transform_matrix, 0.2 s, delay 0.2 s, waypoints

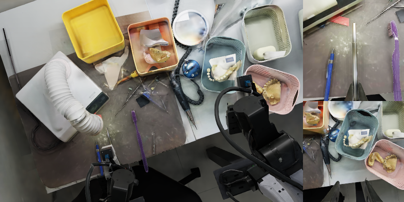R 235 -210 200, 49 -7 -87, -14 -99 0, 36. L 192 162 49, 59 -7 -81, -8 -100 3, 5. Camera 270 16 1163, 5 -2 -100, -34 -94 0
right matrix: 0.858 -0.142 0.494 0.235 -0.122 -0.990 -0.072 -0.210 0.499 0.002 -0.867 0.200; gripper: 0.036
left matrix: 0.804 -0.084 0.588 0.192 -0.050 -0.996 -0.073 0.162 0.592 0.030 -0.805 0.049; gripper: 0.005

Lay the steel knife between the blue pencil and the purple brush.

right matrix: 0.854 -0.135 0.503 0.235 -0.119 -0.991 -0.064 -0.210 0.507 -0.005 -0.862 0.200; gripper: 0.037
left matrix: 0.804 -0.104 0.585 0.185 -0.060 -0.994 -0.094 0.165 0.591 0.040 -0.805 0.043; gripper: 0.000
